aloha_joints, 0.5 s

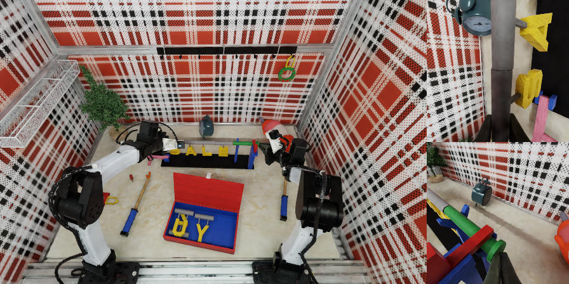R joints -13 104 53 27 -48 -18, 472 -283 152, 76 59 -27, 62 -79 0, 0. L joints -18 108 80 -13 0 81, 502 147 150, 72 -23 -66, -67 4 -74, 18. Camera -124 -61 882, 65 -1 -76, -1 -100 0
[-0.307, 1.888, 1.389, -0.230, 0.003, 1.408, 0.20, -0.225, 1.821, 0.930, 0.468, -0.843, -0.315, 0.00]

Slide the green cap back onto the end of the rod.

[-0.306, 1.846, 1.368, -0.250, -0.003, 1.403, 0.37, -0.225, 1.821, 0.930, 0.468, -0.843, -0.315, 0.00]
